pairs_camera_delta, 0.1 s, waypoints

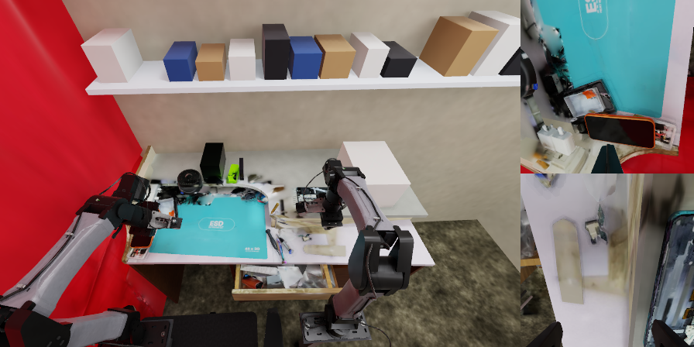R 235 163 801, 1 63 78, 0 -78 63, 75. L -345 162 741, 5 33 94, -12 94 -32, 0. Camera 844, 0 -67 -74

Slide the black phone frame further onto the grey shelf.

R: position x=+0 y=-26 z=-58 rotation rx=+18.4 ry=+0.1 rz=+0.8 | L: position x=+1 y=+0 z=-1 rotation rx=+0.4 ry=+0.1 rz=-0.2
